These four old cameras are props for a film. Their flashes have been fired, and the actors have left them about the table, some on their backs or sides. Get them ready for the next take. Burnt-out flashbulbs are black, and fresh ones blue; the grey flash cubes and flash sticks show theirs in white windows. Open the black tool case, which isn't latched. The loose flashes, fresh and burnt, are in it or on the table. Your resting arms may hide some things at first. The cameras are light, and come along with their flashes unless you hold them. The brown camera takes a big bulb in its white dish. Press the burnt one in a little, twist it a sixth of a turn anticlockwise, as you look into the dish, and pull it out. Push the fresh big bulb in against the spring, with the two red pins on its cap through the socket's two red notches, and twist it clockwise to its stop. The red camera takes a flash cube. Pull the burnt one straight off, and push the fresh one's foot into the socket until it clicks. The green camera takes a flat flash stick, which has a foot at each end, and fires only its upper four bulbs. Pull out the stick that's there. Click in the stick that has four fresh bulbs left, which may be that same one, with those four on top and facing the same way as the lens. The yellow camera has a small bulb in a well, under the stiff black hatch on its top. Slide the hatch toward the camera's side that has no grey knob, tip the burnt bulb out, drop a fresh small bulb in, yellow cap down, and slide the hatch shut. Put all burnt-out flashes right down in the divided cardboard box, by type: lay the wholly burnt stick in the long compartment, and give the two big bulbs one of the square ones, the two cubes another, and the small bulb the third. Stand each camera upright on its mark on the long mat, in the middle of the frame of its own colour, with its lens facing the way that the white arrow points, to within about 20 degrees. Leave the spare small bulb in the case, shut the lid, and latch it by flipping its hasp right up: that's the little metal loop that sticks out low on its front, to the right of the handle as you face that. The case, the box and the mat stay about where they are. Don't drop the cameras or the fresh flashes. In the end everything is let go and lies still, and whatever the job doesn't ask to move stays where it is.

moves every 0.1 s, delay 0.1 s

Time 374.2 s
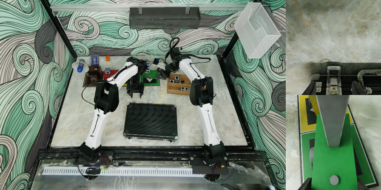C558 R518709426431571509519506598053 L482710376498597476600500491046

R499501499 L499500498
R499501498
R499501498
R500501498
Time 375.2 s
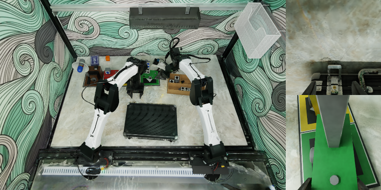C558 R518709426431572509519506598053 L482710376497597475600501491045

R498515502 L504516502503501499500
R498520501 L505515503504501498500
R499521499 L503515502504500498500
R499516500 L502512502504500498500
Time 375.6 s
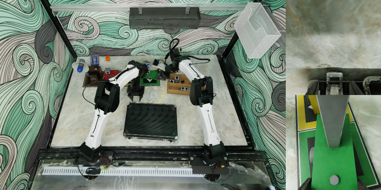C558 R518712426431571509519505598053 L482716373495596472599502490040

R499513501 L503506505505500498500
R499512500 L504501507506500497500
R499510500 L504498507505500497500
R498508500 L502498505505499498500
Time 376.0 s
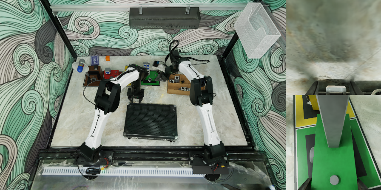C558 R518715426431571509519505598053 L481721372495596471599502490040

R498505501 L503498505504499498500
R498505501 L502498505504499498500
R499505501 L502497505504500498500
R499504500 L502498505504500498500
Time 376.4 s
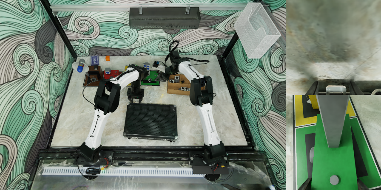C558 R518715426430571509519505598053 L481721372495596472599502490040

R499504500 L502498505504500498500
R499504500 L502498505503500498500
R499504499 L502498505503500499500
R500503499 L502498505
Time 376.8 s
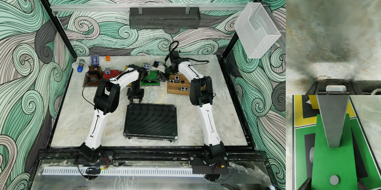C558 R518715426430571509518505598053 L481721372496596473599502490040

R501503499 L502498505
R501503499 L503498505
R500503499 L502498505
R500503499 L502498504
